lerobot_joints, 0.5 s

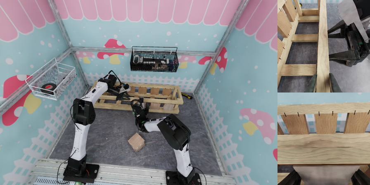R joints 44 118 61 40 43 12, 450 -29 118, 98 0 -22, 0 -100 0, 77. L joints -11 132 125 -65 56 70, 460 70 175, 0 -84 -54, -100 1 -1, 19. Camera -105 -41 824, 70 4 -72, 7 -100 1
{"right_j1.pos": 43.8, "right_j2.pos": 117.5, "right_j3.pos": 60.8, "right_j4.pos": 39.7, "right_j5.pos": 42.8, "right_j6.pos": 12.1, "right_grip.pos": 82, "left_j1.pos": -11.1, "left_j2.pos": 131.8, "left_j3.pos": 124.7, "left_j4.pos": -65.4, "left_j5.pos": 56.1, "left_j6.pos": 70.5, "left_grip.pos": 20}

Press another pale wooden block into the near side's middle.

{"right_j1.pos": 44.1, "right_j2.pos": 117.7, "right_j3.pos": 61.4, "right_j4.pos": 38.7, "right_j5.pos": 43.0, "right_j6.pos": 12.3, "right_grip.pos": 100, "left_j1.pos": -11.1, "left_j2.pos": 131.7, "left_j3.pos": 124.4, "left_j4.pos": -65.8, "left_j5.pos": 56.5, "left_j6.pos": 71.4, "left_grip.pos": 0}
